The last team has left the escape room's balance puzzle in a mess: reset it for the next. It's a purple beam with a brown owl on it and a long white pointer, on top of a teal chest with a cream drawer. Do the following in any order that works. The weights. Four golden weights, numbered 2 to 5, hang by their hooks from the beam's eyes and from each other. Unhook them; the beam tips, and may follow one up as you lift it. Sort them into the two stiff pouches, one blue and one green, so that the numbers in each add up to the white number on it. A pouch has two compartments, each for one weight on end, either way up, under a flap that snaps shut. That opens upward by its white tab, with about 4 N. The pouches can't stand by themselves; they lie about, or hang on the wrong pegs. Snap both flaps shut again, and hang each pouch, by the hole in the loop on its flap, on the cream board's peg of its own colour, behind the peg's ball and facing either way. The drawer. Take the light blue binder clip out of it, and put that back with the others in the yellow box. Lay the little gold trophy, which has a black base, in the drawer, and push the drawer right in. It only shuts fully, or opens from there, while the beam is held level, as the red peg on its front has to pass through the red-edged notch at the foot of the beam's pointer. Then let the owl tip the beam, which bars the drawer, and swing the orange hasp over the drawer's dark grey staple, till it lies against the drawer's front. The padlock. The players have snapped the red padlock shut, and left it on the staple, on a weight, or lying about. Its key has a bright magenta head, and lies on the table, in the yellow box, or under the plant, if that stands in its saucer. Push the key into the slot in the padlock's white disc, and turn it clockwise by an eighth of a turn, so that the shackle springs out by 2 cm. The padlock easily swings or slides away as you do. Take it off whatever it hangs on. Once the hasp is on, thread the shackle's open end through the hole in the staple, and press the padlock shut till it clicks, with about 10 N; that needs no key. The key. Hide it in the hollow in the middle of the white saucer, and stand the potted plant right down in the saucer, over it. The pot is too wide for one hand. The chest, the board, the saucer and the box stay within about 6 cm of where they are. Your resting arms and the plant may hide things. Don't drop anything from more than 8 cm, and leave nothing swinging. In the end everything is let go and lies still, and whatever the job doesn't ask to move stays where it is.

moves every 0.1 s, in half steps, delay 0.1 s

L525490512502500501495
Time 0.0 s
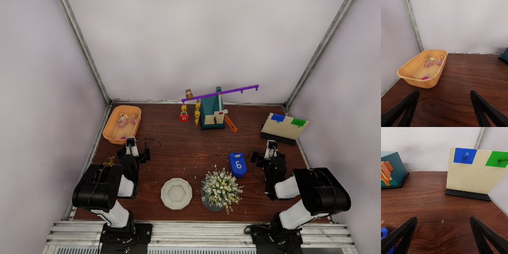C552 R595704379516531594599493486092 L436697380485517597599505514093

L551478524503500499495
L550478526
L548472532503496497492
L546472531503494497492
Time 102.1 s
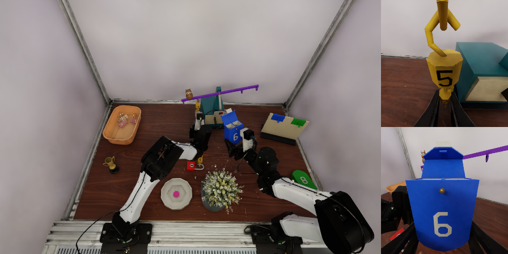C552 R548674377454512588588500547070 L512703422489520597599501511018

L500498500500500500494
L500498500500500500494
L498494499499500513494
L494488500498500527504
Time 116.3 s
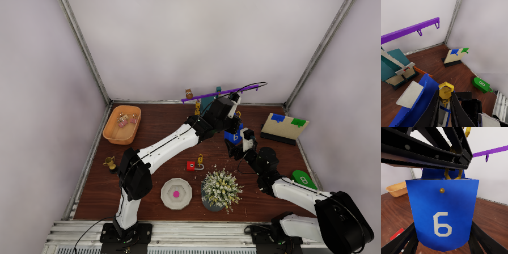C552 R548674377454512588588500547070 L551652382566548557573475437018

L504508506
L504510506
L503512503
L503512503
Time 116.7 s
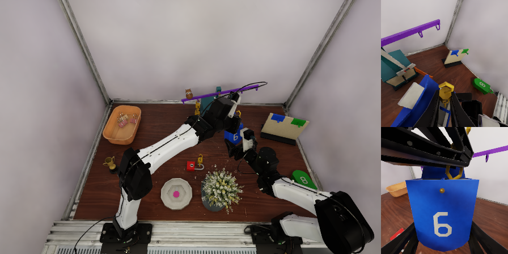C552 R548674377454512588588500547070 L551651383566547558573475437018

L503512503
L504512501
L502508501
hold
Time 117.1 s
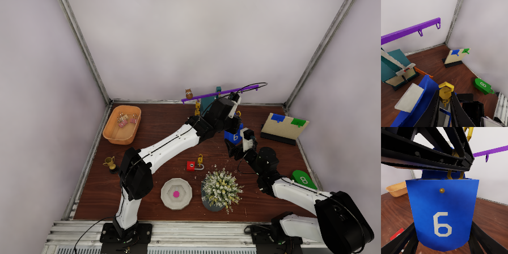C552 R548674377454512588588500547070 L551653383566548558574475437018

hold
hold
L500498500500500500514
L500498500500500500512
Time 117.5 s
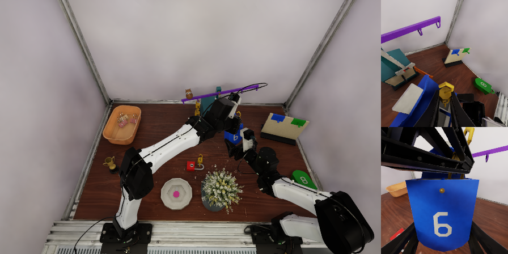C552 R548674377454512588588500547070 L551653383566548558574475437020

L498498499500500500508
L500498500
hold
hold
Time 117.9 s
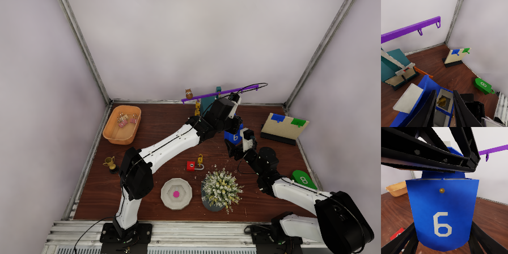C552 R548674377454513588589500547070 L551653383566548558574475437030

L479482483
L459468467
L460468465
L444462452498498499510
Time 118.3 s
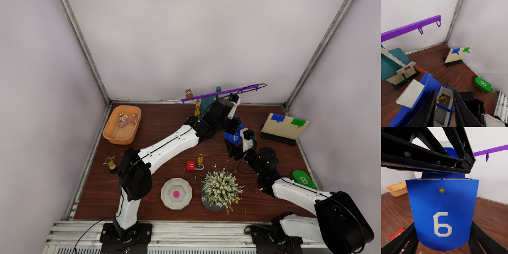C552 R548674377454513588589500547070 L550653382565549558574476437030

L436466444496498500510
L426482436490496503505
L431496447478490506500
L436512460466484510500
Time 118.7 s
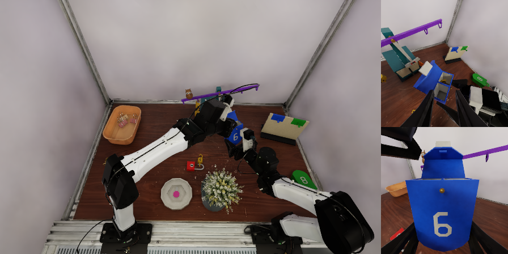C552 R548674377454512588589500547070 L540646373565549558574475438039

L440534472455480516500
L437544479451478519500
L433564484452476524500
L425592487451474532500
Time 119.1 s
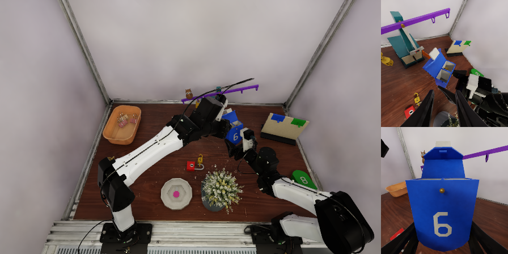C552 R548674377454512588589500547070 L535647370559560554579470447039

L437586490459480527500
L438584493467482528500
L438580495476482527500
L434586497479482530500
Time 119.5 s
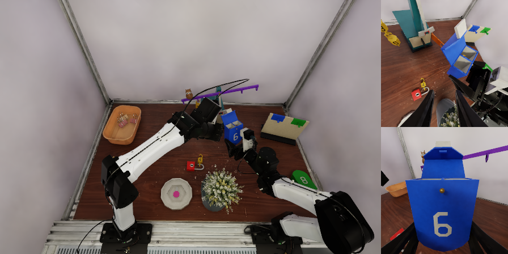C552 R548674377454512588589500547070 L528657369547575547586472458039

L434604499478482534500
L433610501478482534500
L435614502478482534500
L441616502476482533500
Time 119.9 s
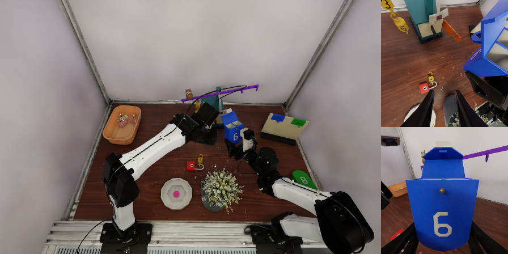C552 R548674377454512588589500547070 L522669370534583543592481465039

L450614502477480532500
L454614501477480530500
L458614496474478528500
L464614499473476526500
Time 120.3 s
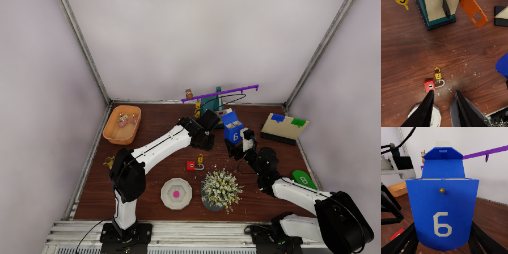C552 R548674377454512588589500547070 L518684371521591537595490471039

L468606498473476524500
L469578496480480518500
L471558497481482516500
L475544499480484512500
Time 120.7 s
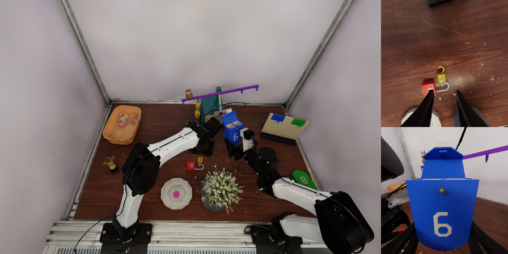C552 R548674377454512588589500547070 L517700371510595528598496479039

L477546499480484513500
L476548495478486513500
L477542489478488513500
L477532487478490511500
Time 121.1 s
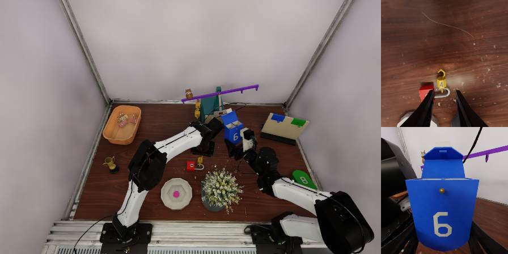C552 R548674377454512588589500547070 L518705373506597524598499483039

L477520489484490509500
L477520487479490509500
L477522487475492509500
L481526488468492509500
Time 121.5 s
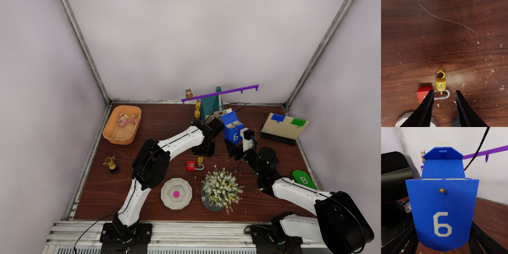C552 R548674377454512588589500546070 L518708373504598520599499484039

L476530484466494510500
L472526478470494510500
L472518474477496510500
L472512474481496510500
